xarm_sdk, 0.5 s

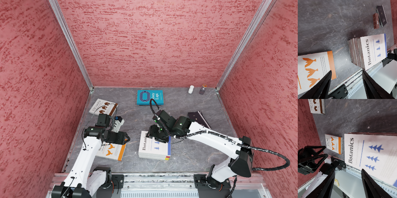R 185 45 193, 12 53 -84, -8 -84 -54, 58. L 195 208 150, 25 -50 -83, -28 -86 43, 69. Camera -139 71 925, 63 -1 -77, 0 -100 1
right.set_servo_cartesian([185.0, 45.0, 192.7, -147.6, -3.3, -7.4])
right.set_gripper_position(538)
left.set_servo_cartesian([194.6, 207.6, 150.5, 152.4, -20.5, -7.8])
left.set_gripper_position(643)

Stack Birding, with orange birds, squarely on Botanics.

right.set_servo_cartesian([180.3, 191.4, 159.4, -147.7, 3.7, -11.3])
right.set_gripper_position(531)
left.set_servo_cartesian([191.7, 330.6, 116.7, 160.6, -36.8, -16.5])
left.set_gripper_position(760)
